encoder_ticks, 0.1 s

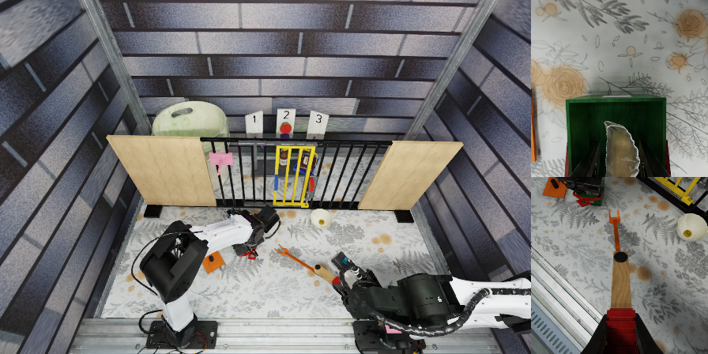R joints 91 45 51 -69 32 41, 87 -133 189, 50 39 -77, 66 -75 5, 23. L joints -42 100 61 -45 -21 -74, 277 139 31, 30 21 -93, 54 -84 -1, 35. Camera -128 70 886, 64 -1 -77, 0 -100 1
3089,2561,2626,1264,2408,2511,23,1573,3182,2737,1534,1810,1211,35

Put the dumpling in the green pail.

3089,2561,2626,1264,2408,2511,0,1574,3157,2771,1453,1808,1211,36
